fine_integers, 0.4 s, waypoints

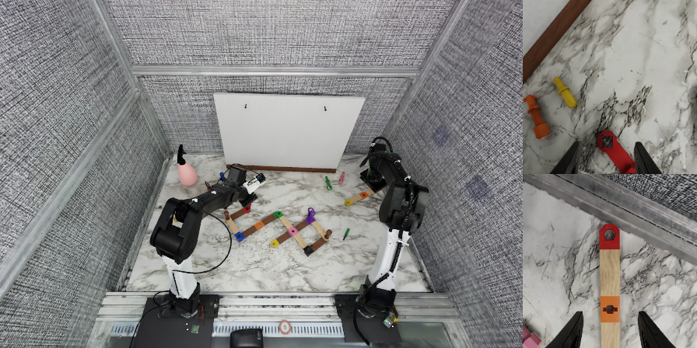R 473 -459 69, 16 -31 -94, -90 -44 -1, 50. L 426 99 79, 50 -41 -76, -80 -56 -21, 48. Camera -124 59 886, 64 0 -77, 0 -100 0
47302,-45869,6938,24782,-15569,4473,4975,42618,9859,7881,24682,-14049,10242,4808

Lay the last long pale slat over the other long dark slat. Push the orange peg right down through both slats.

47783,-46480,6775,24586,-15411,4691,5012,47910,14282,7510,25583,-8686,12953,4792
